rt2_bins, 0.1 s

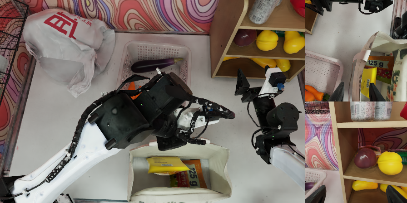R 431 -259 235, 98 18 5, 18 -98 -3, 81. L 207 -35 316, 12 -57 -82, -98 -18 -1, 34. Camera 32 44 905, 39 1 -92, 4 -100 1

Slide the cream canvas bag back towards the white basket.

0 128 128 128 128 128 128 21 128 128 128 128 128 128 154
